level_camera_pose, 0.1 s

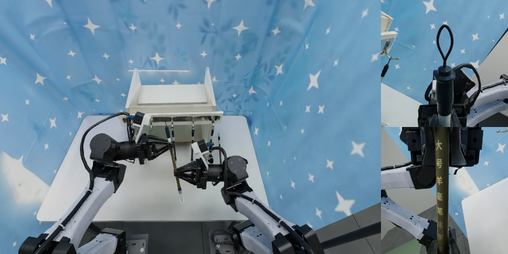R -38 575 293, -100 -8 -3, -7 53 84, 10. L -63 488 345, 99 -9 10, 4 -53 -85, 11. Camera 849, 0 76 65, 100 -1 0
R491644323400492497493553584010 L484622336599491510504447415011

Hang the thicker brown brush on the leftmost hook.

R491644323400492497493553585000 L484622336599491510504447415000
